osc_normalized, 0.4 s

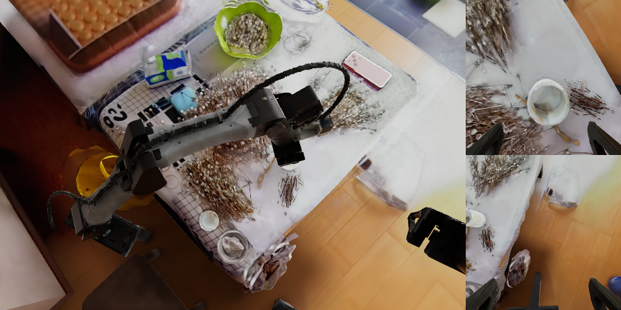R 280 -361 311, 47 -2 -88, -3 -100 1, 93. L 404 -78 121, 23 -34 -91, -81 -58 2, 86. Camera 95 -54 786, 31 15 -94, 43 -90 0

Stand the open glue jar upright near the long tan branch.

[0.000, 0.000, 0.000, 0.000, 0.000, 0.000, -1.00, -0.001, -0.006, -0.006, -0.007, -0.002, -0.002, -0.85]
